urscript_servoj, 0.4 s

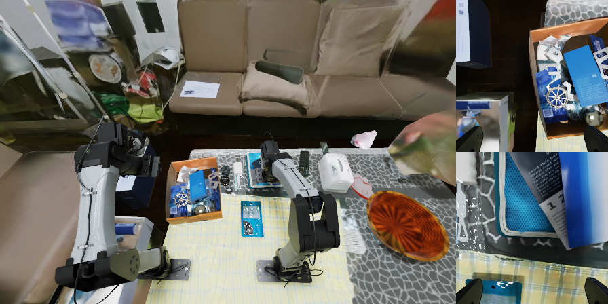R joints 8 92 69 -50 1 3, 342 -186 115, 27 2 -96, 8 -100 1, 92. L joints 13 76 96 -83 5 12, 274 274 308, 46 1 -89, -1 -100 -1, 92. Camera -89 -45 838, 64 4 -77, 2 -100 -3
servoj([0.1369, 1.6100, 1.1958, -0.8803, 0.0178, 0.0496]) # right
rq_move(1) # right
servoj([0.2192, 1.3270, 1.6695, -1.4410, 0.0907, 0.2055]) # left
rq_move(0) # left

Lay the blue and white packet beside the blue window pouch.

servoj([0.0231, 1.8138, 1.4451, -0.9111, -0.0350, -0.1496]) # right
rq_move(0) # right
